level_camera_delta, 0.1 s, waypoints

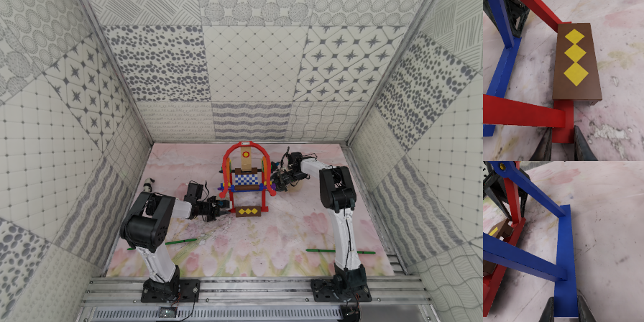R 124 851 542, -89 43 -16, -4 26 96, 23. L -60 857 422, 81 55 20, 6 27 -96, 22. Camera 881, 0 77 64, 100 0 0

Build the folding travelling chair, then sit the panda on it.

R504508504500502495477 L504503491499504501491
